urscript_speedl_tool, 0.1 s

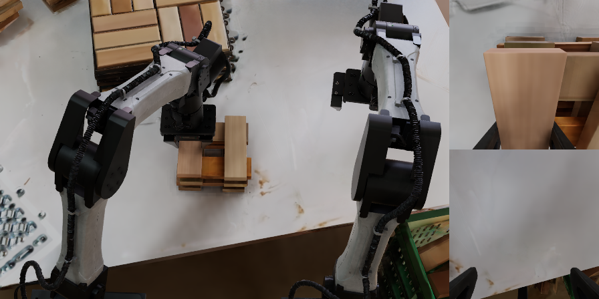R 271 966 666, 3 99 16, 99 -1 -16, 94. L -67 1031 628, 0 100 0, 100 0 -2, 46. Camera 1112, 0 86 51, 100 0 0

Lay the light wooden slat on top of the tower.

speedl(in_tool([0.000, 0.000, 0.000, 0.00, 0.00, 0.00]), a=5) # right
rq_move(0) # right
speedl(in_tool([0.001, -0.003, 0.002, 0.00, 0.00, 0.00]), a=5) # left
rq_move(253) # left
